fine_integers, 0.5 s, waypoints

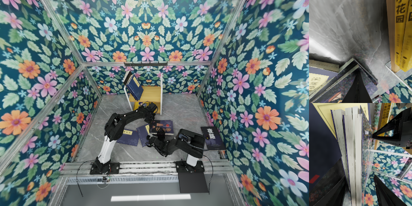R 256 -109 37, 90 -6 -44, 44 0 90, 60. L 375 -34 37, 24 -22 -95, 81 -50 32, 0. Camera -120 -48 891, 64 -1 -77, -2 -100 0
25561,-10875,3731,15502,14915,9031,6050,37525,-3447,3736,24744,13660,1454,0

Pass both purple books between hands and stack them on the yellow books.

27039,-10693,4758,14405,14198,9982,2525,36168,-2000,7128,24709,12948,1398,1500
